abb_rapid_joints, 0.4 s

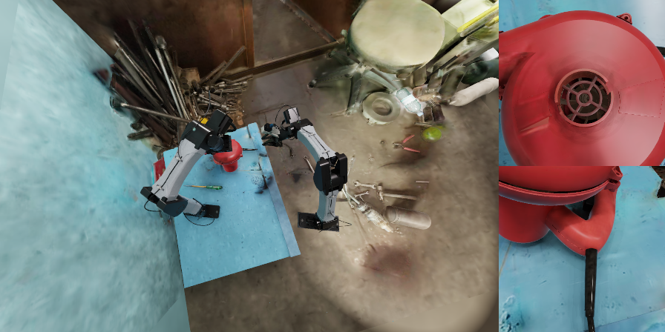R joints 22 130 105 -48 -59 -62, 395 -2 128, -18 85 -49, 98 14 -11, 35. L joints -28 97 106 -88 -9 -37, 305 189 246, 24 6 -97, 18 -98 -1, 63. Camera 67 -5 885, 24 9 -97, 9 -99 -7
T_ROB_R: MoveAbsJ [22.4,129.7,105.3,-47.6,-59.3,-61.9], vmax, fine, tool0;
T_ROB_R: g_MoveTo 35.0;
T_ROB_L: MoveAbsJ [-27.8,97.3,105.9,-87.9,-9.2,-37.3], vmax, fine, tool0;
T_ROB_L: g_MoveTo 62.9;

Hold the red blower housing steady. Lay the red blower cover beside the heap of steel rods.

T_ROB_R: MoveAbsJ [25.6,130.4,100.1,-34.0,-57.9,-53.4], vmax, fine, tool0;
T_ROB_R: g_MoveTo 35.6;
T_ROB_L: MoveAbsJ [-25.6,97.8,99.7,-80.7,-8.2,-34.0], vmax, fine, tool0;
T_ROB_L: g_MoveTo 62.2;
